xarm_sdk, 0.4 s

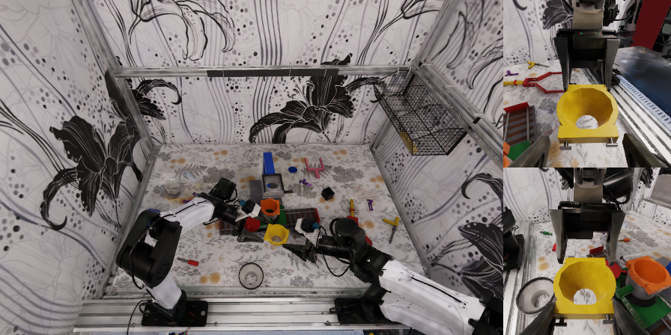R 177 -56 180, 33 90 -30, 94 -35 -1, 53. L 208 23 175, -36 -91 -22, -93 36 3, 70. Camera -129 58 897, 64 0 -77, -1 -100 -1
right.set_servo_cartesian([177.3, -56.0, 179.7, -177.7, -72.7, 67.4])
right.set_gripper_position(499)
left.set_servo_cartesian([207.6, 22.9, 174.9, 171.7, -76.9, -102.9])
left.set_gripper_position(656)

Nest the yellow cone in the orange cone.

right.set_servo_cartesian([177.4, -56.0, 179.6, -177.7, -72.7, 67.4])
right.set_gripper_position(125)
left.set_servo_cartesian([204.5, 18.1, 176.8, 178.3, -76.9, -108.4])
left.set_gripper_position(665)
